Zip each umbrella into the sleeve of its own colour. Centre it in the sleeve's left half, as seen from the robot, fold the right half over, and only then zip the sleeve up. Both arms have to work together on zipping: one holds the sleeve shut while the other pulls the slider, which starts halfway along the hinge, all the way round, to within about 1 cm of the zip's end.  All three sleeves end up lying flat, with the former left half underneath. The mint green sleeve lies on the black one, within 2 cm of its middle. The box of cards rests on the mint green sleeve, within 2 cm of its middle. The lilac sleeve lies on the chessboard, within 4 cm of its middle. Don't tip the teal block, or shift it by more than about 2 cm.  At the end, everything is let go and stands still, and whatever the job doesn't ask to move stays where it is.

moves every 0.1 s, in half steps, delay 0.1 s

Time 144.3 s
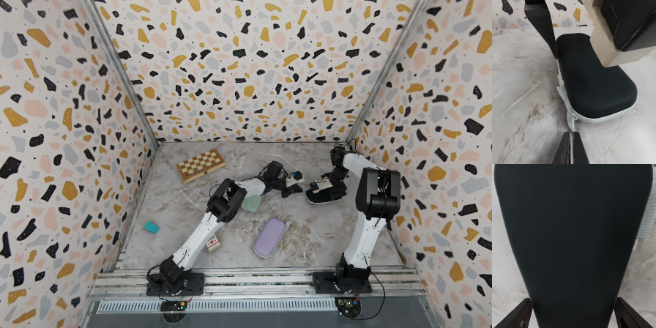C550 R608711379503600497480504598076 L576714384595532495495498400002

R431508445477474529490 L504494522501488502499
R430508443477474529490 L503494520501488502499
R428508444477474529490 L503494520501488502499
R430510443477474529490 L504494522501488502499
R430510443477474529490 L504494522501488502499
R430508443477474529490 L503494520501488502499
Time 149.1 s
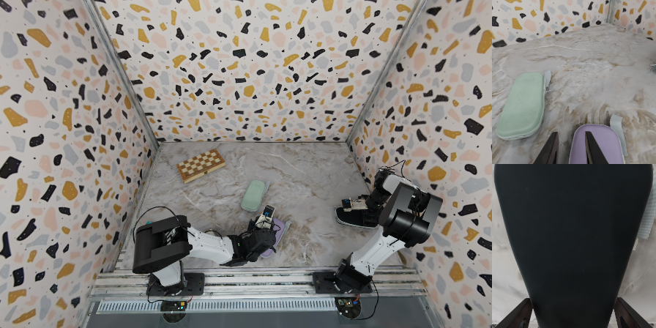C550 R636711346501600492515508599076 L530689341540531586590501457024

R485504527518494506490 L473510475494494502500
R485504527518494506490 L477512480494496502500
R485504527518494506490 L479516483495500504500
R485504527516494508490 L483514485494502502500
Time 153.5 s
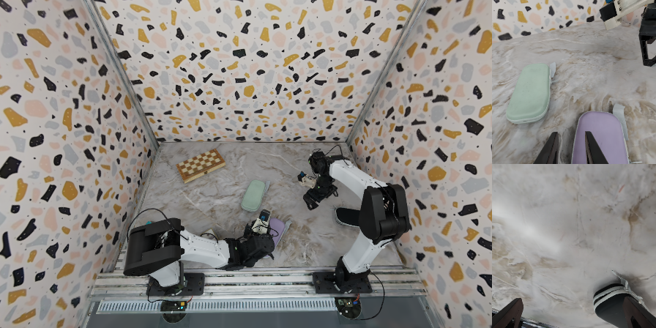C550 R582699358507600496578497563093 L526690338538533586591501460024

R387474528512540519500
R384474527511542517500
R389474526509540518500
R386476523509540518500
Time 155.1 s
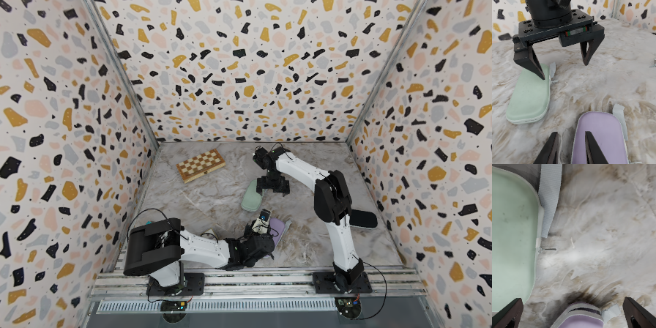C550 R531703372508600500599492491093 L527690338538533586591501460024

R409488498501526517500
R421484496501522517500
R431480496501516517500
R437478494501512517500
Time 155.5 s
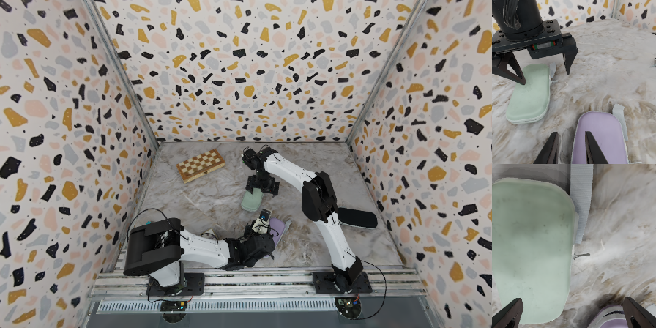C550 R522705374508600501597492479093 L527690338538533586591501460024

R443478492501508517500
R447478491499506518500
R447478491499504518500
R444480493499504518500
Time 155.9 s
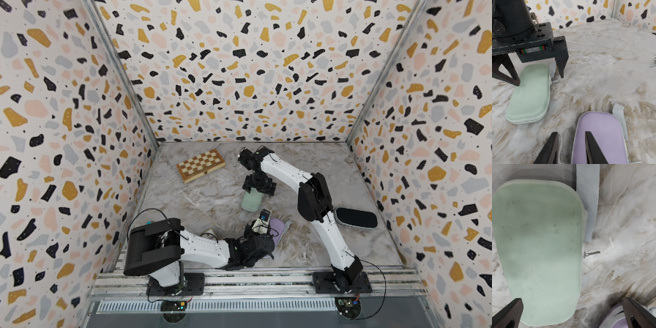C550 R518706375508600500596492472093 L527690338538533586591501460024

R440480491501502517500
R443480489501502517500
R449478487501500517500
R456476489501498517500
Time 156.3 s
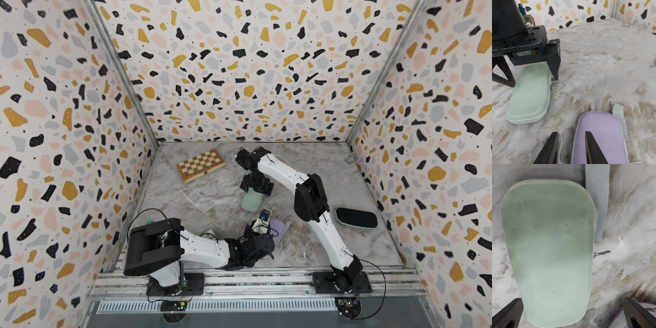C550 R515706376508600500594492468093 L527690338538533586591501460024

R460474491501498517500
R459476494501496517500
R461476492501496517500
R460476491501496517500
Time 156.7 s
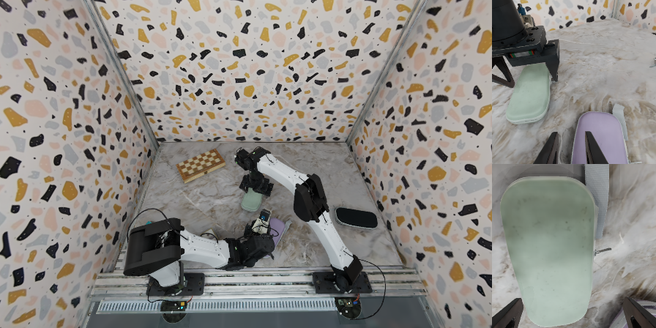C550 R515706375508600500594492467093 L527690338538533586591501460024

R465478492500496516500
R471482495500496513500
R483484501502498509500
R494490502
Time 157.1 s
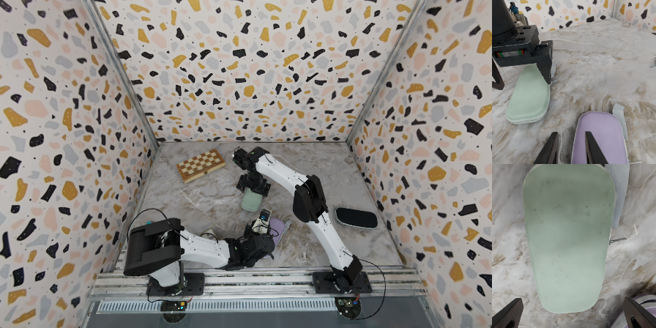C550 R510704374502600499595498469093 L527690338538533586591501460024

R500496503
R501496502
R502496503
R502496503
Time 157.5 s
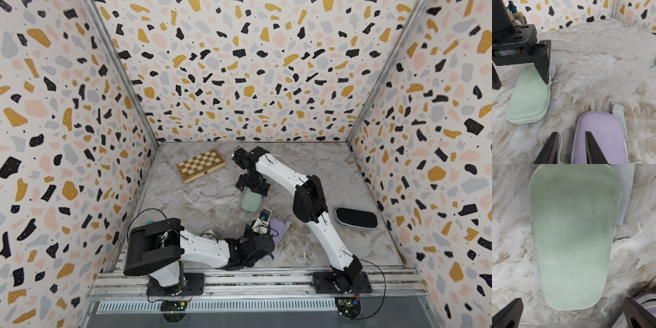C550 R510704374501600499595499469093 L527690338538533586591501460024

R503496500
R503496500
R503496500
R503496500
R503498500
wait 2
R501496502
R501494502
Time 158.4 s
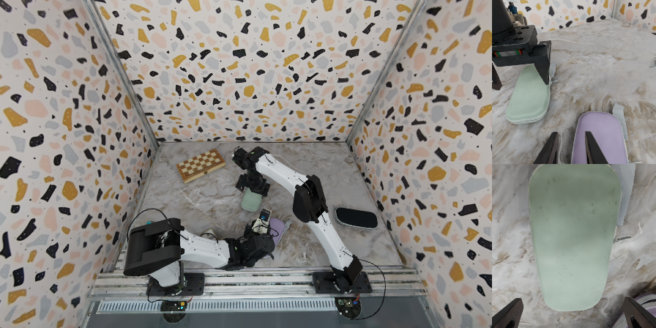C550 R510704374501600499595499469093 L527690338538533586591501460024

R501494502
R501496502
hold
hold
hold
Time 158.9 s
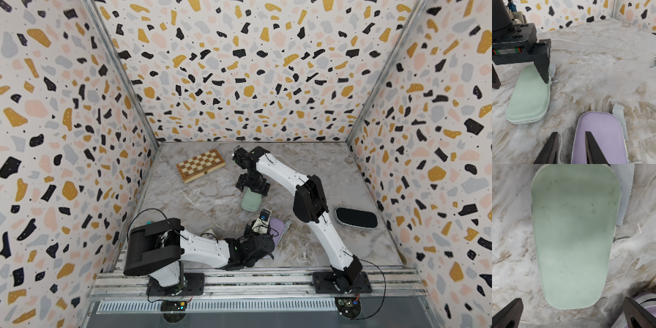C550 R510703374501600500595499469093 L527690338538533586591501460025

hold
R500512500500502500500
R498522501500504500500
R498532501
R495532504501506502500
R495524504502508503500
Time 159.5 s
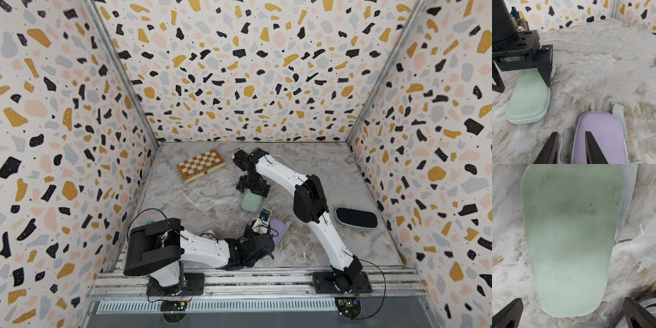C550 R510707373502600499595498469093 L527690338538533586591501460025

R494518505502506503500
R492512506502506503500
R492512506502504503500
R495512504
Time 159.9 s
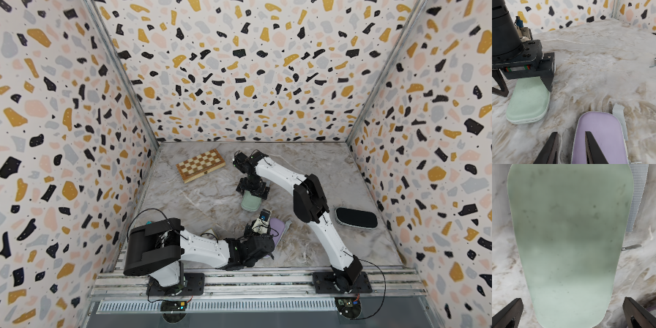C550 R510710374502600500595498468093 L527690338538533586591501460025

R497516502
R497516502
R497518502
R498516501
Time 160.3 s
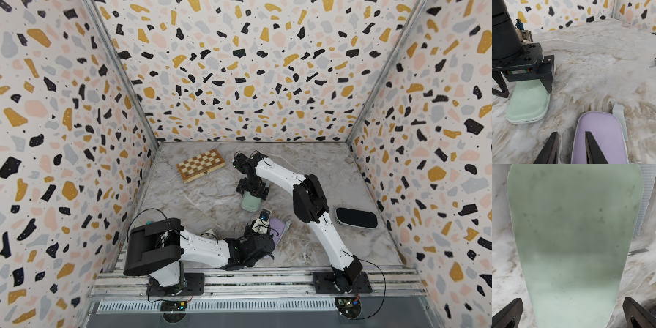C550 R510712374501600500595499468093 L527690338538533586591501460025

R498512501
R497508500
R499508498
R499506498
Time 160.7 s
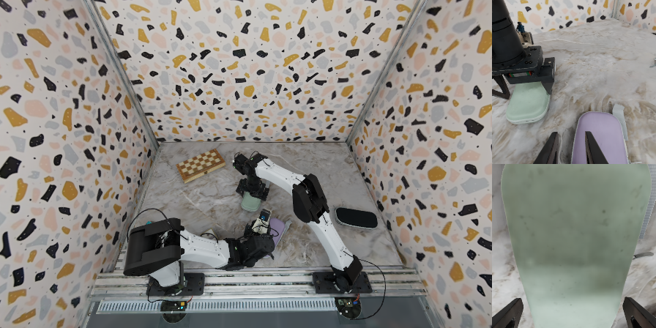C550 R510713374501600500595499468093 L527690338538533586591501460025

R500504500
hold
hold
hold
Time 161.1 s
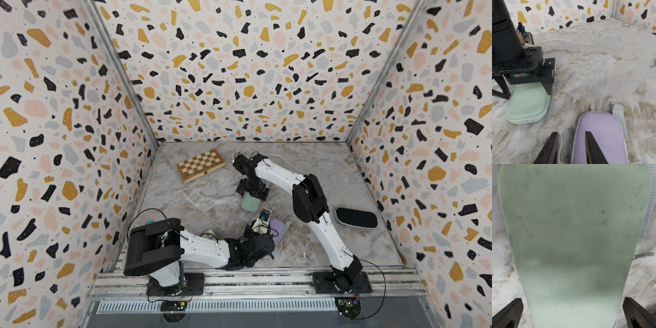C550 R510713374501600500594499467093 L527690338538533586591501460025

hold
hold
hold
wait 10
R499502498500500500460
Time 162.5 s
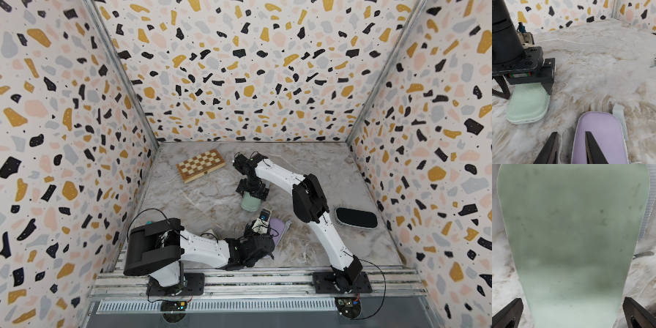C550 R510713374501600500594499466093 L527690338538533586591501460025

R499502498500500500460
R500502500500500500460
R500502500500500500460
R500502500500500500460
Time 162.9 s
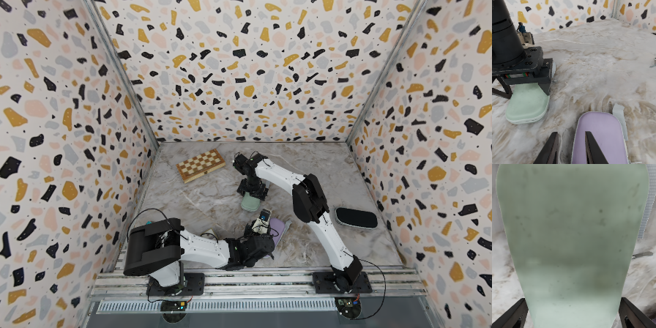C550 R510713374501600500594499466083 L527690338538533586591501460025

hold
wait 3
R500500500500500500514
R500498500500500500512
R500496500500500500511
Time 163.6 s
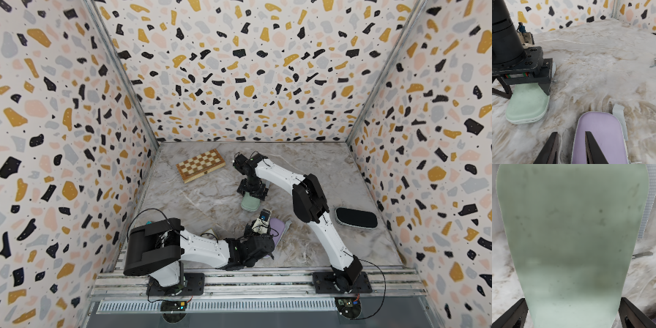C550 R510713374501600500594499466088 L527690338538533586591501460025

R502496499
R502500499
R502504499
R502506499
R502508499
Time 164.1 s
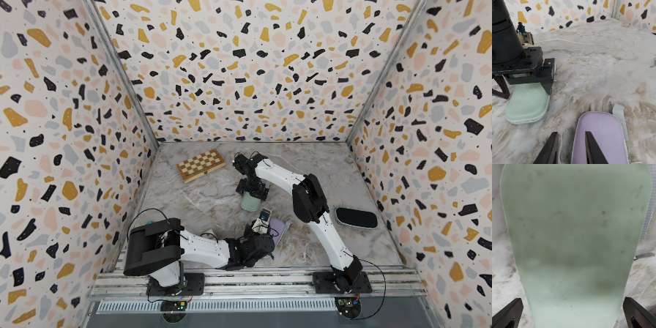C550 R510713375501600501594500466093 L527690338538533586591501460025

R502506499
R502504499
R502504496
R502504496
